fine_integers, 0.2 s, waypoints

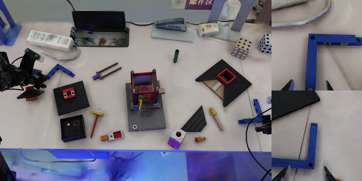R 330 -444 73, 68 4 -74, 16 -98 9, 39. L 530 367 42, 58 -39 -72, -55 -83 0, 38. Camera 0 -2 862, 48 1 -88, -1 -100 -1
32978,-44382,7312,28904,2757,11341,3862,52992,36698,4226,26067,-7823,10600,3848

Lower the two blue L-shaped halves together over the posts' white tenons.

32949,-44708,6211,29261,1639,11677,3886,52994,36674,4228,26075,-7830,10598,3942
